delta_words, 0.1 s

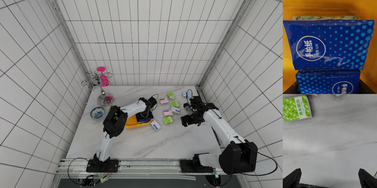R 334 748 367, 0 99 16, 97 -4 24, 93. L 18 848 443, -2 100 7, 97 0 24, 82. Camera 890, 0 76 65, 100 1 0

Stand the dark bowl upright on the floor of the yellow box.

R right 0 L left 7 up 29 cw 1 open 1
